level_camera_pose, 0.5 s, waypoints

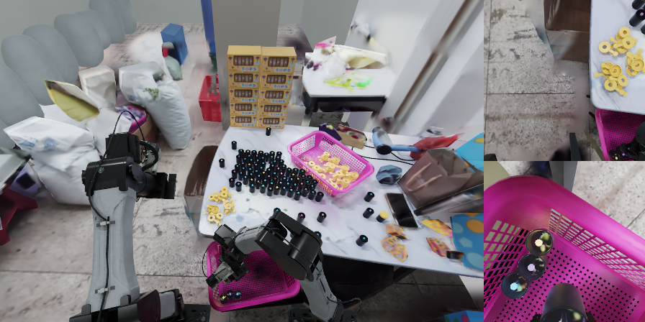R -54 914 241, -28 92 -26, -68 0 73, 27. L -246 529 379, 1 87 50, 100 0 -2, 92. Camera 846, 0 74 68, 100 0 0
R486729310472592474432500573027 L438632345501587550600500498092

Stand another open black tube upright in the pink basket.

R486735309475593473430501572016
